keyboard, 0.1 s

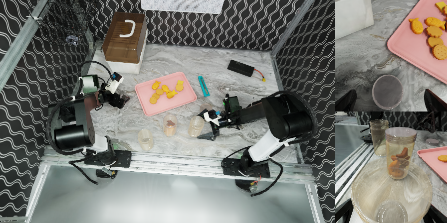R 152 792 350, -95 27 -13, -13 4 99, 92. L -221 783 526, 43 67 60, 82 -1 -57, 93. Camera 856, 2 88 48, 100 -2 0

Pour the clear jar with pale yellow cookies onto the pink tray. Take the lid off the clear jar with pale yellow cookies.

R> d4 r11 l1 L> x1
